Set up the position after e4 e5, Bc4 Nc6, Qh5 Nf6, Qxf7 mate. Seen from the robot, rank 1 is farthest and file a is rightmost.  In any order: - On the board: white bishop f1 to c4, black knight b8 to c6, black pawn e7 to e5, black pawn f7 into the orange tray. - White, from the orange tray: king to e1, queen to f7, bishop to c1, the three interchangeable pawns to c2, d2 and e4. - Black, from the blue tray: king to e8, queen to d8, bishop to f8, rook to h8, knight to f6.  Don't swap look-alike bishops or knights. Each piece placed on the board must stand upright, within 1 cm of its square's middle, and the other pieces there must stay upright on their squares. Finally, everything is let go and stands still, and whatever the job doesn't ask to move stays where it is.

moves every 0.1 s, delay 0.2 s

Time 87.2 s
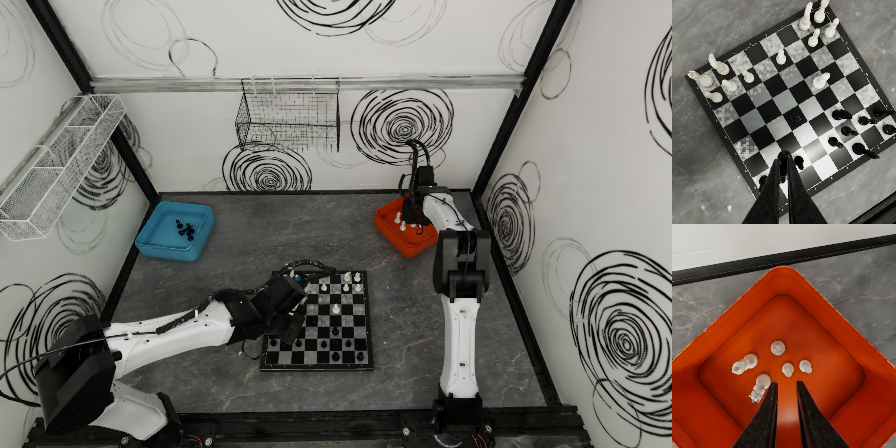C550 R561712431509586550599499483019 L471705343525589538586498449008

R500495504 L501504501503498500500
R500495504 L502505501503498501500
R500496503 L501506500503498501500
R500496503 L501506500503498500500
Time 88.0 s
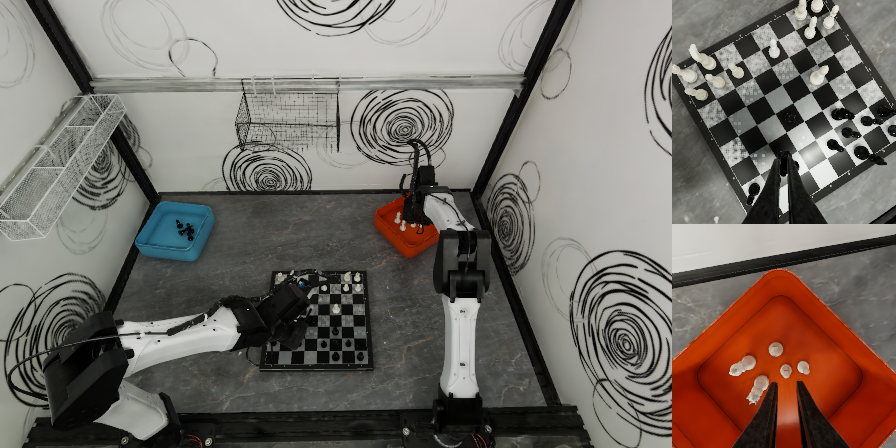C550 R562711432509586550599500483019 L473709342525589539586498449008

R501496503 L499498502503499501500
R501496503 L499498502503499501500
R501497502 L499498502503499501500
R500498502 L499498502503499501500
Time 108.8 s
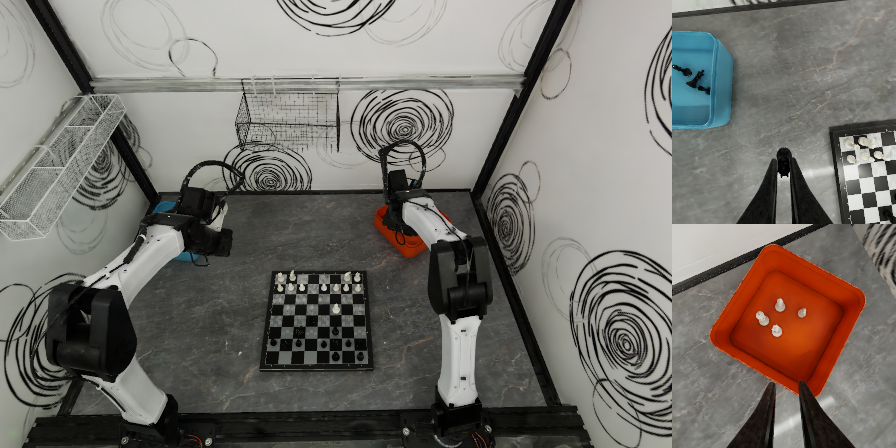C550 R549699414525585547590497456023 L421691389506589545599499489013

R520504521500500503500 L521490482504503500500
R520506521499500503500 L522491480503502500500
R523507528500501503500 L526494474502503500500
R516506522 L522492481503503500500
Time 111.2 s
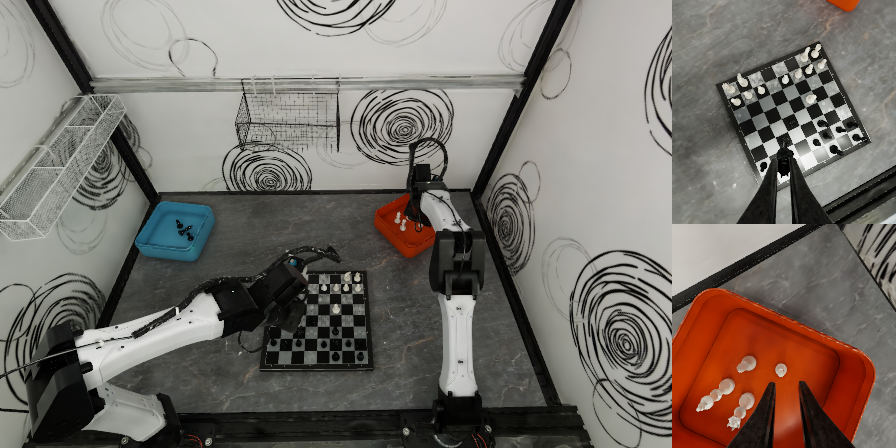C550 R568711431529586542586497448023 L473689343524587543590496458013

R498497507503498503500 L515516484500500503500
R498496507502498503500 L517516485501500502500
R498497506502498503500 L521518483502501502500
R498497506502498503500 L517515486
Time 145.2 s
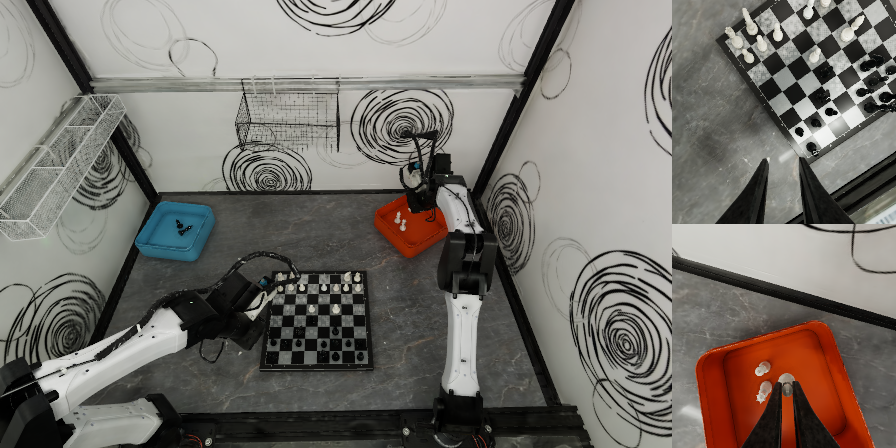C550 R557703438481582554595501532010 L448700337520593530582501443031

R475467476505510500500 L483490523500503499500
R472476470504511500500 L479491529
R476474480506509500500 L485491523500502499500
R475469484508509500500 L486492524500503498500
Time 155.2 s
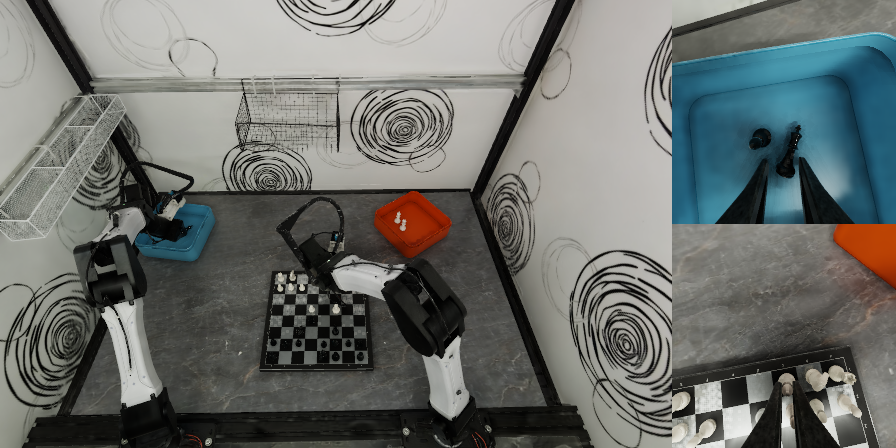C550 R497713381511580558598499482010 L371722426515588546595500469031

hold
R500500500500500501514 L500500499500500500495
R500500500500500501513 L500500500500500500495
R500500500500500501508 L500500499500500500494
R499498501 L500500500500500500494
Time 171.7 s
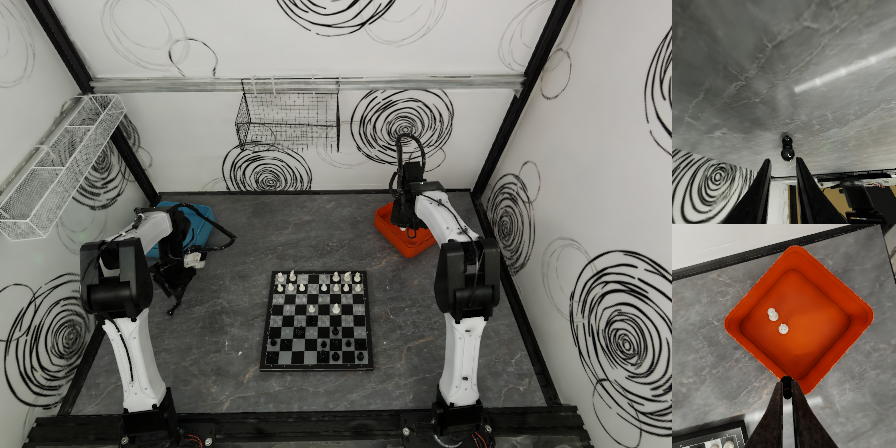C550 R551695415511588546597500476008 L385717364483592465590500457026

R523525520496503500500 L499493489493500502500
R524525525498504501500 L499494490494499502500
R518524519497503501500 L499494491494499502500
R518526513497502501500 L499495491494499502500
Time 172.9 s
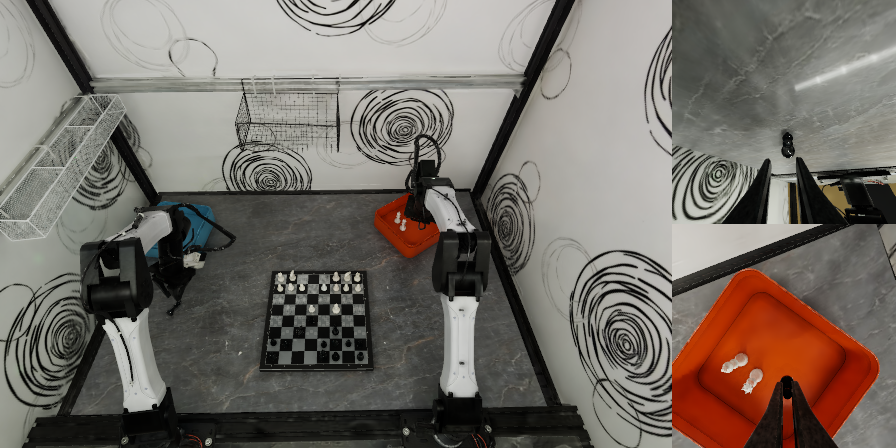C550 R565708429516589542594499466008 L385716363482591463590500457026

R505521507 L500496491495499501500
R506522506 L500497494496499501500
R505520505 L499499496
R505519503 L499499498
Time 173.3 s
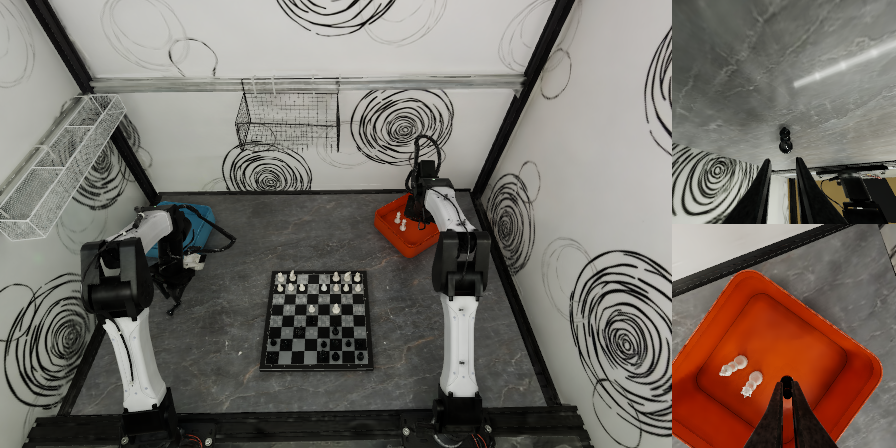C550 R565709429516589543594500466008 L385716362482590460590499457026

R504518502 L499499498
R504517502
R504517501
R505517501
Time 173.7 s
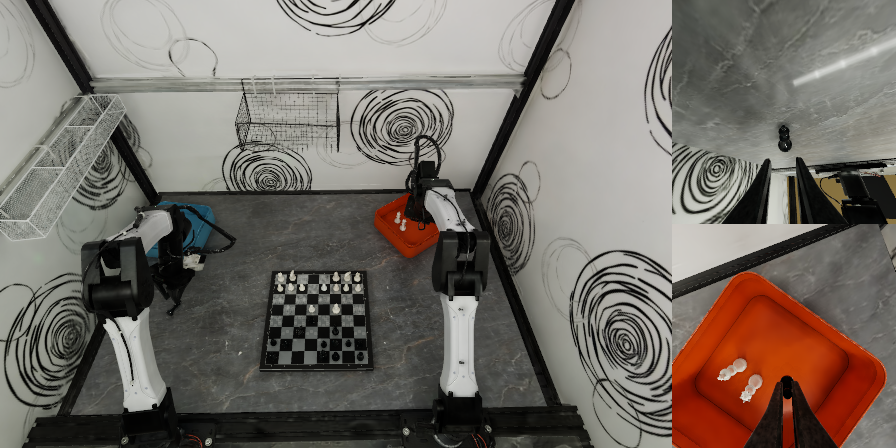C550 R565709430516589543594500466008 L385715361482589459590499457026

R504517501
R504517501
R504517501
R504517501
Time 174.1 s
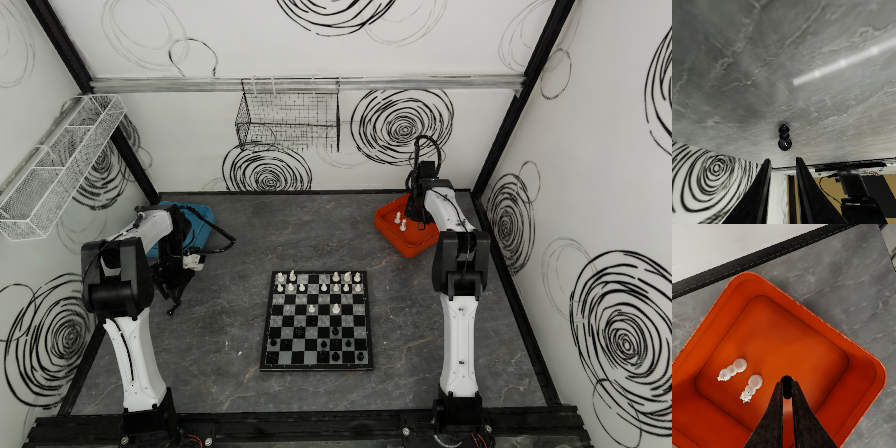C550 R565709430516589543594500466008 L385715361482589459590499457026

R504517501
R504516501
R503510501
R501503501
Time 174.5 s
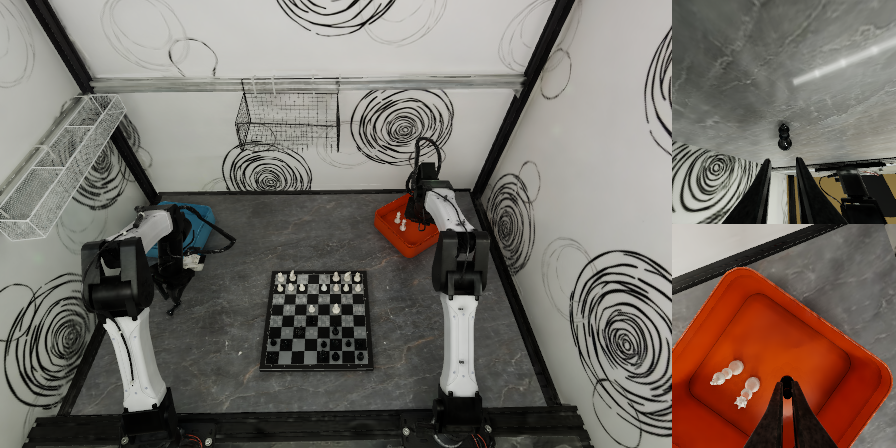C550 R566712430516589542594500466008 L385715361482589458591499457026

R499497502
R499496502
R499497502
R499497502
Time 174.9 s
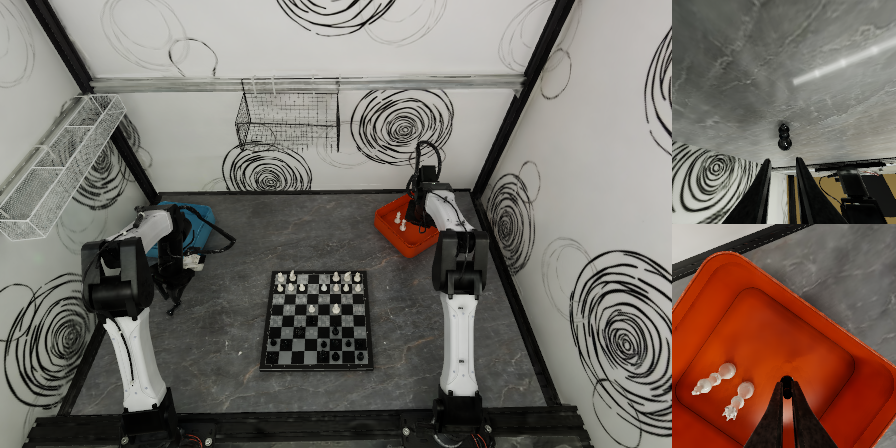C550 R566715430515590541594499466008 L385715361482589458591499458026

R499497502
R499497502
R499497502
R499497502
R499497502
R499497502
R499497502
R500501503 L501507501500498500500
R500505504 L501512502500496500500
R500507504 L501514502501495500500
R500509503 L501514503502496500500
R500508502 L502512503503497500500
R500507502 L503513502
R500509500 L503515499
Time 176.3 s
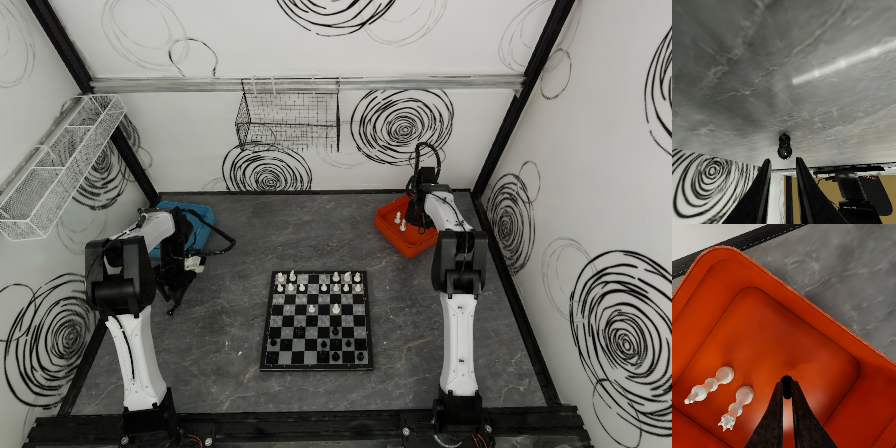C550 R566716431515590541594500466008 L385718361482589457592500460026

R499512498 L503516498
R499513497 L502514498
R500512496 L502511499
R500510497 L502508499
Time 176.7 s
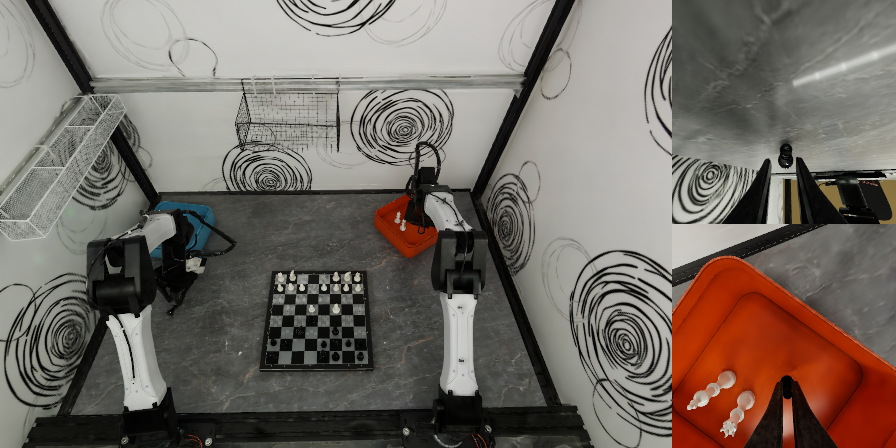C550 R566717432515589543594500466008 L385721362482589458592500461026

R500509496 L503506498
R500508496 L503506497
R499509496 L503506497
R500508496 L503506497
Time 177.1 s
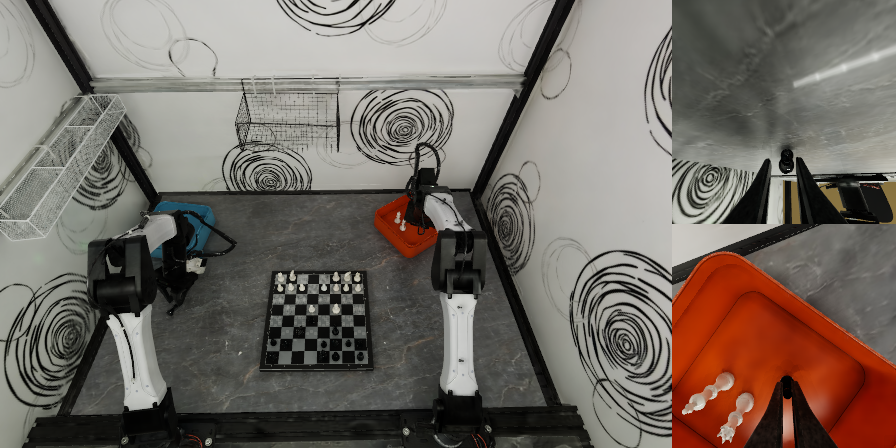C550 R566717432515589543594500466008 L385722362482589458592501461026

R500508496 L503505497
R500508496 L502505497
R500508496 L502505497
R499508496 L503505497
R499508496 L503505497
R500506497 L503505497
R500504498 L503505497
R500503498 L503505497
R500503498 L502504498
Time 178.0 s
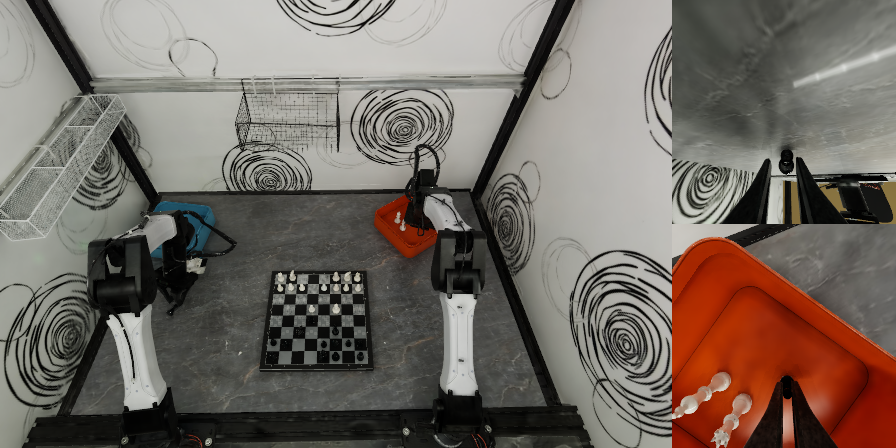C550 R566719431515589542594500466008 L385722362482589458592501461026

R500503498 L501502500
R500502498
R500502498
hold
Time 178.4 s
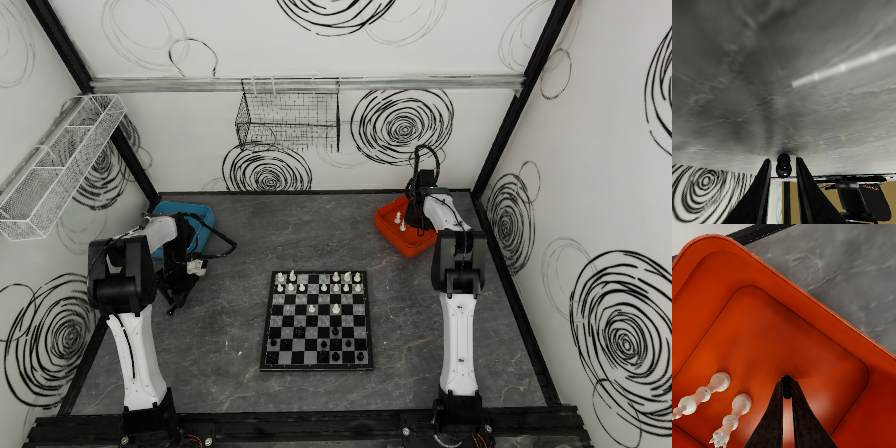C550 R566719431515590542594500466008 L385723361483589458592500462026

hold
hold
hold
R500500499500500500515 L500500500500500500495
R500500499500500500515 L500500500500500500495
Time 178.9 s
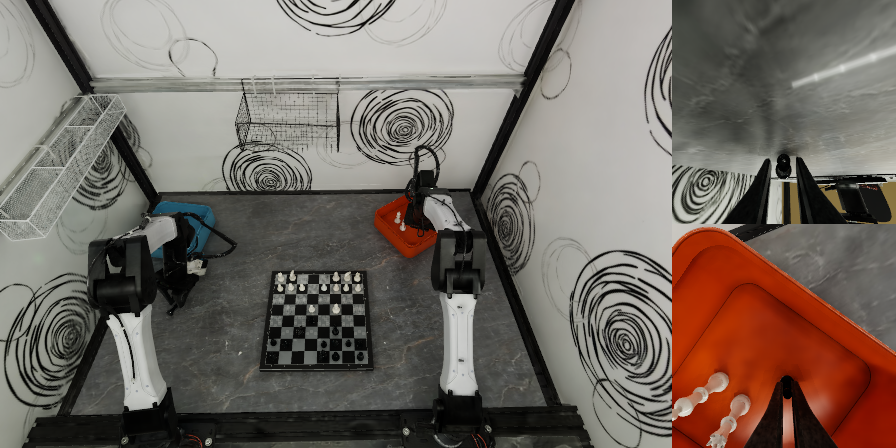C550 R566719431515590542594500466008 L385723361483589458592500462026

R500499499500500500510 L500500500500500500494
R500496501 L500500500500500500494
R500496501 L500500500500500500494
R500496501 L500500500500500500494
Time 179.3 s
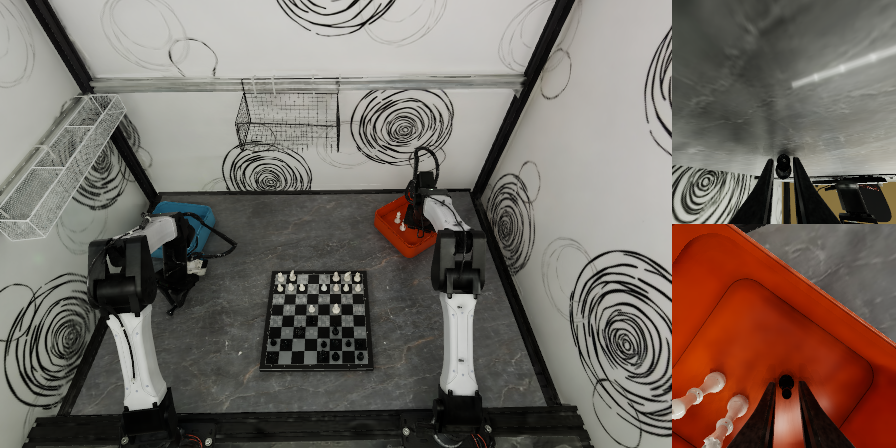C550 R566720431515590541594500466023 L385723361483589458592500462019

R500496501 L500500500500500500494
R500495501 L500500500500500500495
R500495502 L500500500500500500495
R500495502 L500500500500500500495
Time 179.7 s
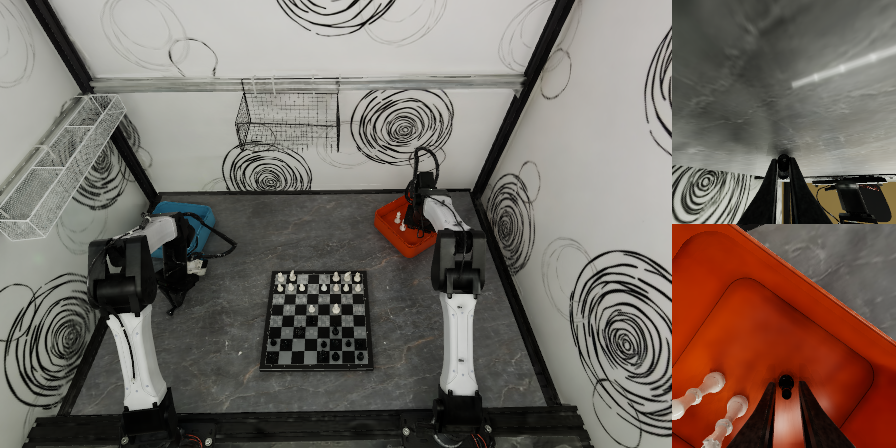C550 R566721431515590541594500466023 L385723361483589458592500462012

R500495502 L500500500500500500495
R500488501 L500493500500500500507
R500481501 L500485499
R500472501 L500475499
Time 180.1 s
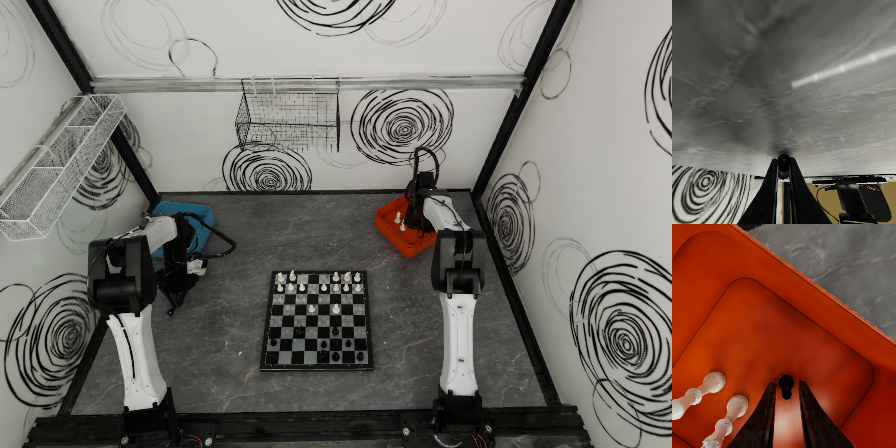C550 R566721431515590541594500466023 L385723361483589458592500462012

R500462502 L500465500
R497450501502498500500 L509452498505499498500
R494443498501496499500 L517443495509498497500
R487449494499491499500 L528444489514497495500
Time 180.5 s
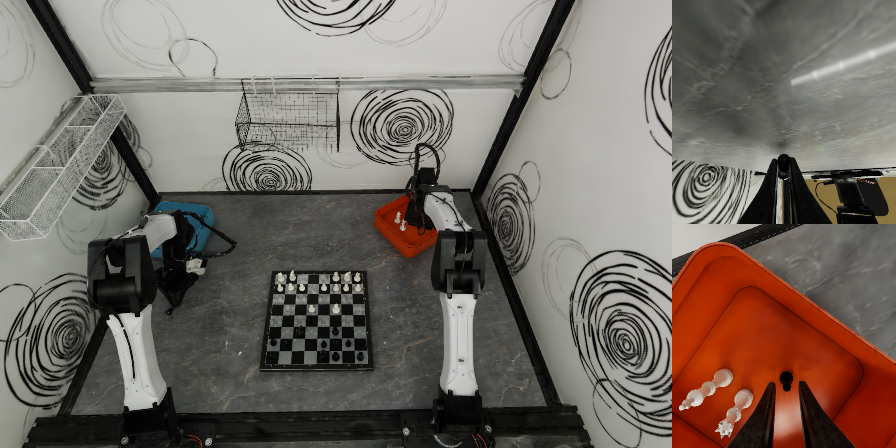C550 R566716431515590542594500466023 L385720361483589457592499462012

R481455492499486499500 L537453484517496494500
R477468490498485500500 L535468483514496493500
R472480489497482500500 L536478488517495493500
R470479492500481500500 L537483493520494493500
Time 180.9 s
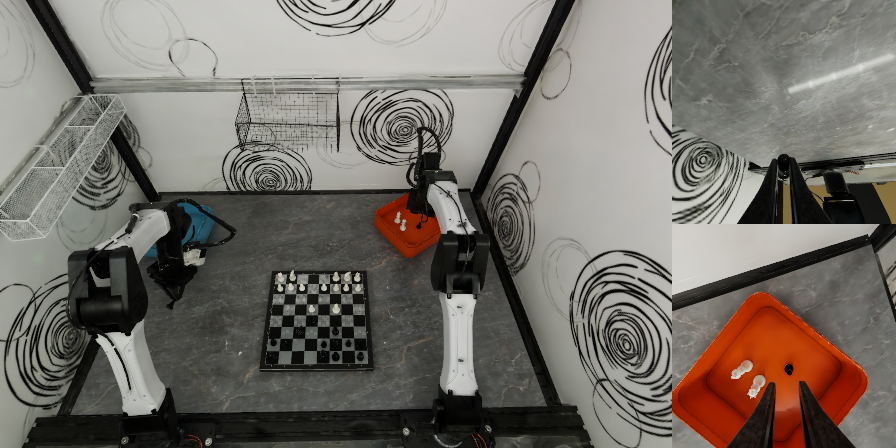C550 R565704432513589544596499473023 L393706357488594467593500464012

R475478495502483500500 L532486496519494494500
R479483496503486500500 L536484499522494493500
R482487499505487501500 L538485500524493493500
R486485501506490501500 L532488500520494494500
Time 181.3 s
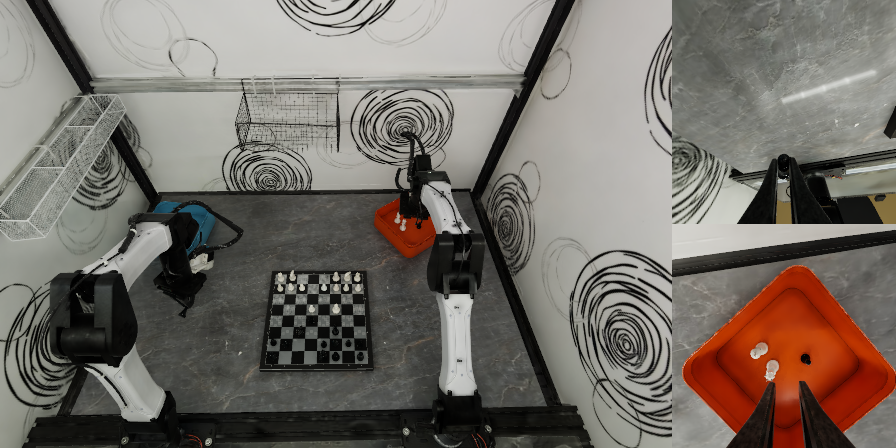C550 R557706430506592540599499489023 L404702351494598479594499467012

R489485504507493501500 L535487501522494493500
R492484507508496501500 L537488503524493492500
R493481507508497501500 L531490502521493493500
R494476506507498501500 L535487503523493493500
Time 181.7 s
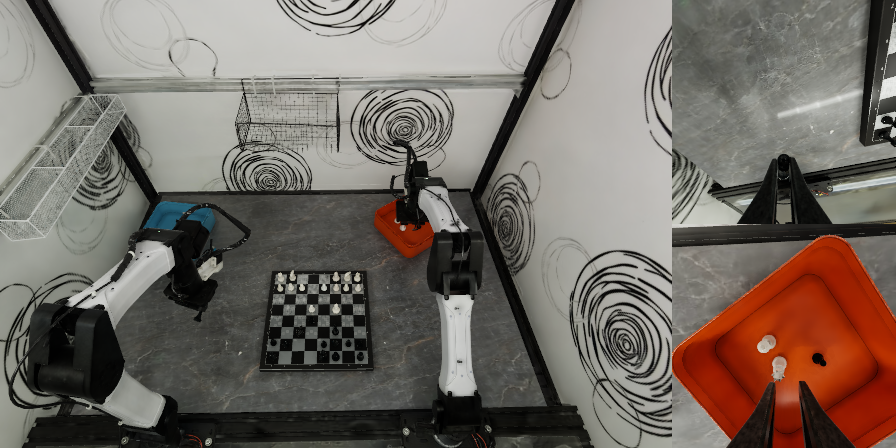C550 R555712428502592538600499498023 L414700347499600495596500470012

R494476505506499501500 L538487505525492493500
R494476503505499500500 L531490504522492494500
R494476503505499500500 L534488505524492493500
R495477503505499500500 L535488507526490493500
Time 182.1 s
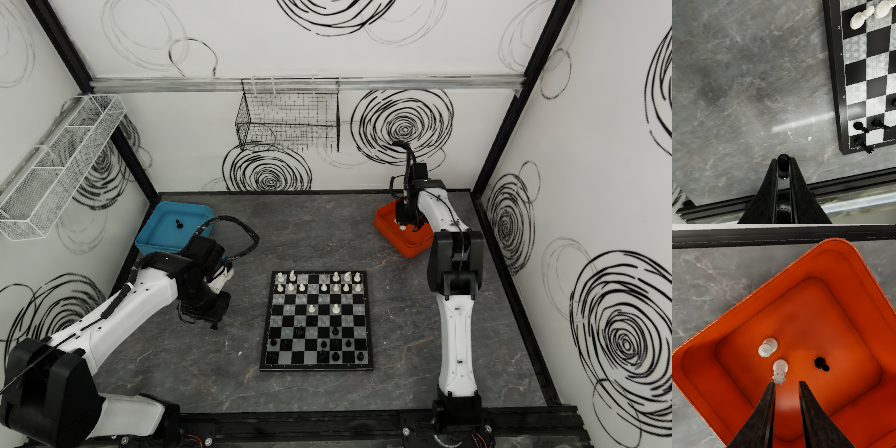C550 R555712429501591540600499499023 L426700342504599511596500473012

R495477503505499500500 L530488508524491494500
R496476503505499500500 L533486507525490493500
R496477503505499500500 L535485509527488492500
R496477503505499500500 L531486509525490493500
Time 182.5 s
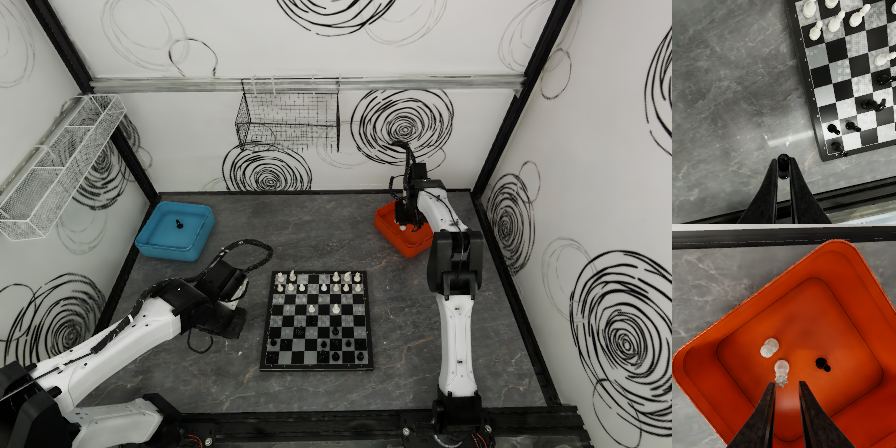C550 R554712429501591541600499499023 L436700338506596527597501475012

R496477503505499501500 L533484508526489492500
R496477502505499501500 L535482509528487491500
R496477502504499500500 L531482508525489491500
R496477502504499500500 L533483507526488490500
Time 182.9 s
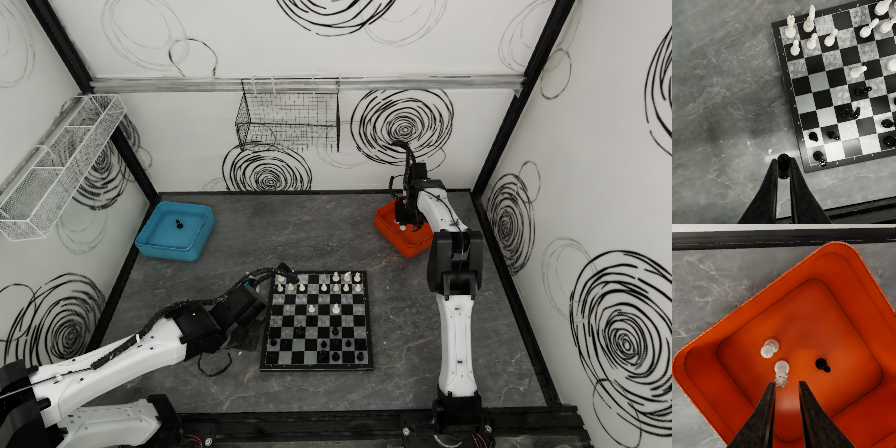C550 R554712429501591541600499499023 L445701335506590543598504479012

R496476502504499500500 L534483506527486491500
R496476502505499501500 L531484505524489492500
R496476502504500501500 L534483504525489491500
R496476502504499501500 L537478505528488489500
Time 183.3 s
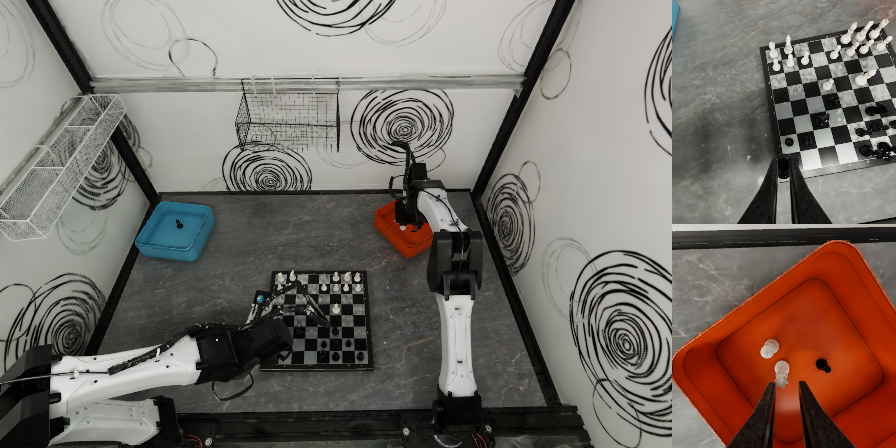C550 R554712429501591541600499499023 L456701332506581559598506482012

R496476502504500500500 L535477505525490489500
R496476502504500500500 L539478502526490488500
R496476502504500500500 L537478503526490487500
R496476502504500500500 L535481502524491489500
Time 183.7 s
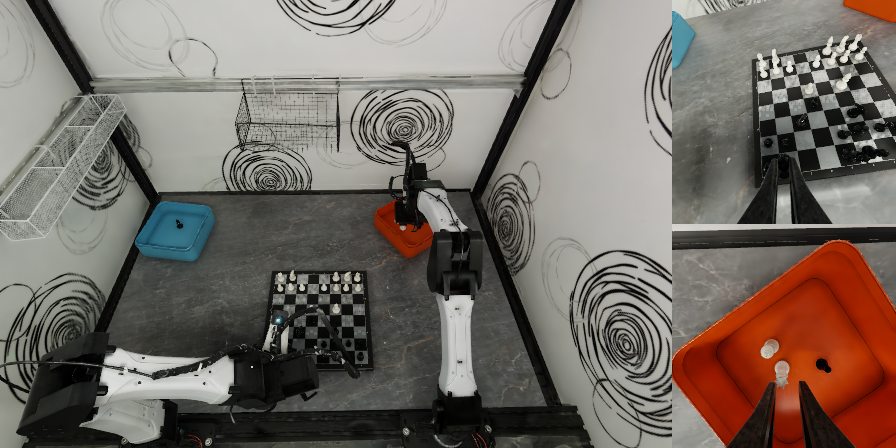C550 R554712429501591541600499499023 L465702329503569572599509488012

R496476502504500500500 L529486501521493490500
R497476502504500500500 L522487503518493490500
R499478502504500501500 L518489503516495492500
R501484502504500500500 L516490502514496494500
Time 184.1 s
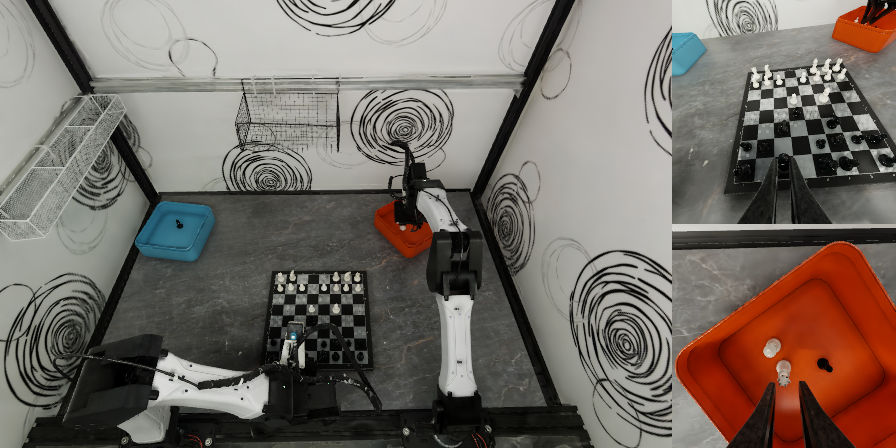C550 R553711429501591541600499500023 L474702327501556583600506495012

R501492501 L514489502513497495500
R501497500 L512489503511498495500
L510490503509498496500
L509492503508499496500
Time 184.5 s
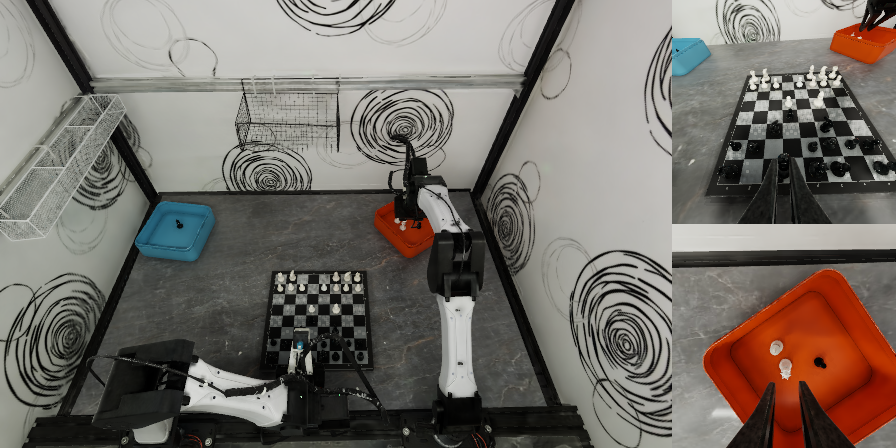C550 R553706430501590544600499500023 L477704327499549587600504498012

L509493502508499496500
L509493502508500497500
L509491503507500496500
L509488503507500496500
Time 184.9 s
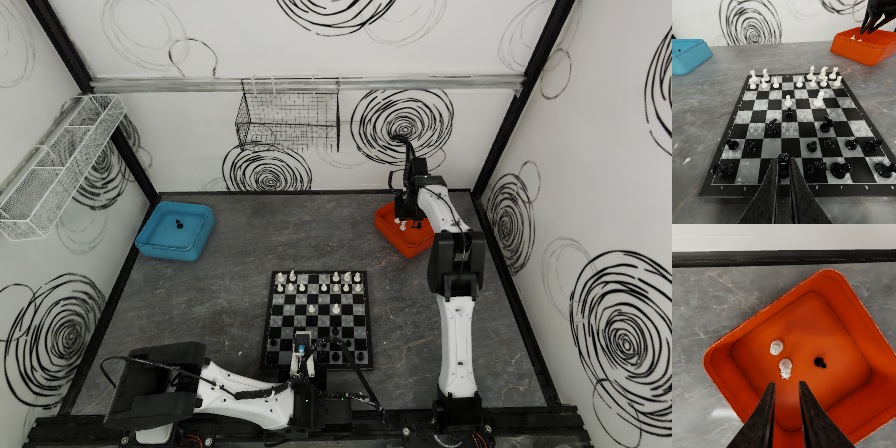C550 R553706430501590544600499500023 L478706327498547588600504500012

L508487503506500496500
L508487503506500496500
L508487503506500497500
L508487503506500497500
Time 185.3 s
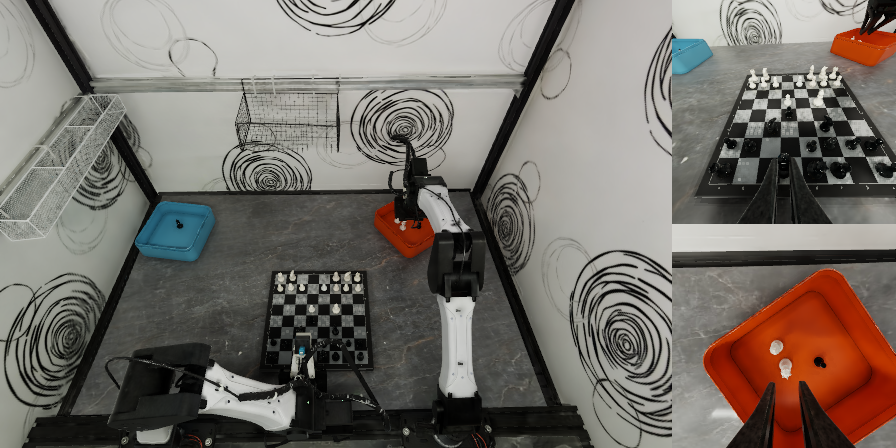C550 R553706430501590545600499500023 L478707327498546589600503500012

L508487503506501497500
L507487503506501498500
L507487503506501498500
L507487503506501498500
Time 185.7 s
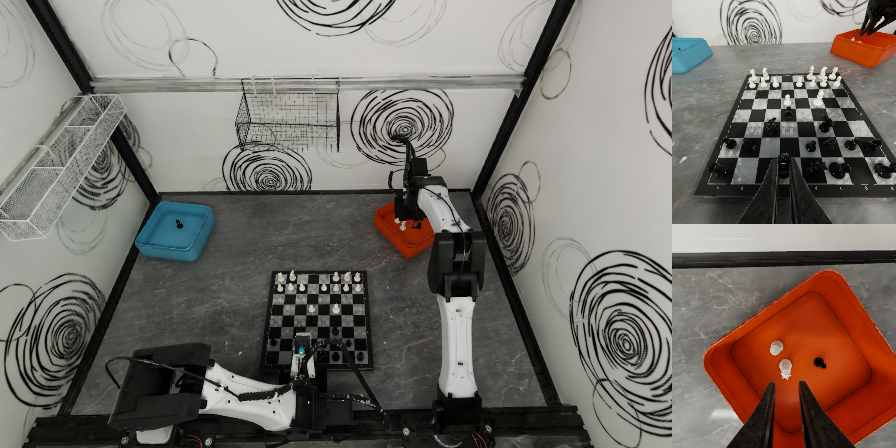C550 R553706430501589545600499500023 L478707327498546589600502501012

L507487503506501498500
L507487503506501498500
L507487503506501498500
L507487503506501498500
L506489503505500498500
L505491502504500498500
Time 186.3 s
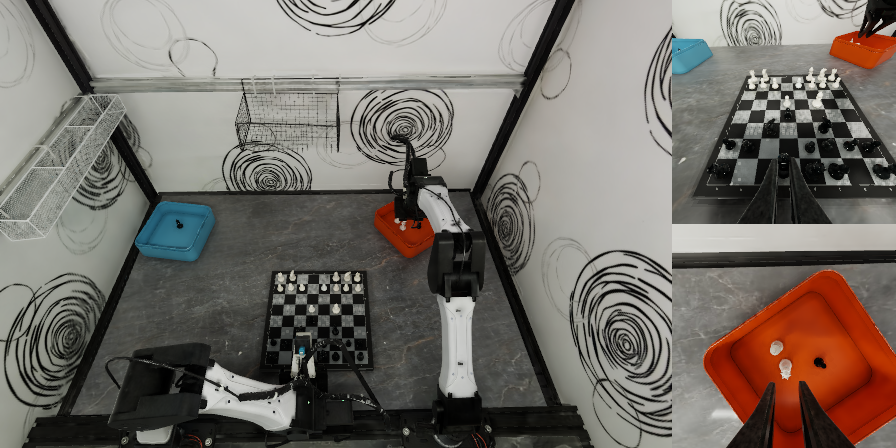C550 R553706430501589545600499500023 L478706327499545589600502500012

L503494501
L501497500
L501498500
L501498500
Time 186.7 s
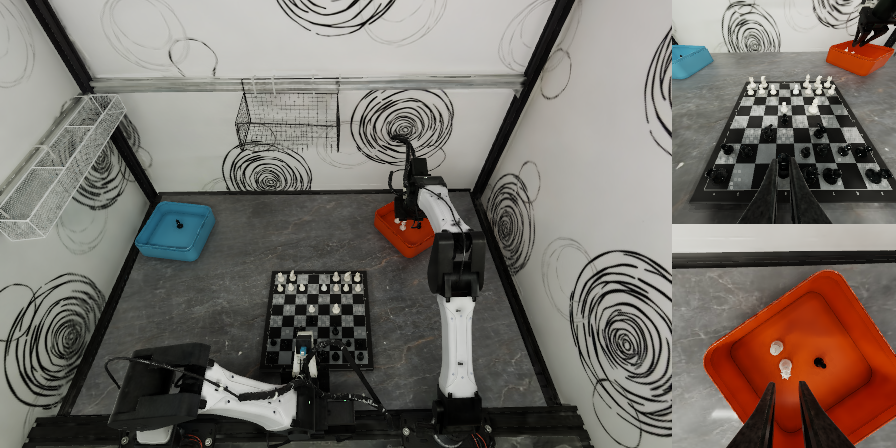C550 R553706430501589545600499500023 L480704327500542591600501500012

hold
hold
hold
hold
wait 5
